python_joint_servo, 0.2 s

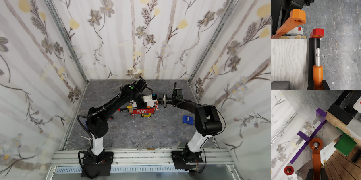R joints 6 102 57 1 -59 97, 386 -119 133, 27 89 -37, -77 -2 -63, 11. L joints -40 109 103 -63 22 40, 295 -26 195, 2 -49 -87, -100 -6 1, 12. Camera -127 63 893, 64 -2 -77, -1 -100 1
right.servo_j([0.107, 1.777, 0.999, 0.014, -1.028, 1.691])
right.gripper.move(0.011)
left.servo_j([-0.706, 1.894, 1.805, -1.092, 0.381, 0.705])
left.gripper.move(0.012)

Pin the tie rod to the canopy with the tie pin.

right.servo_j([0.114, 1.753, 0.876, 0.269, -1.020, 1.677])
right.gripper.move(0.000)
left.gripper.move(0.000)
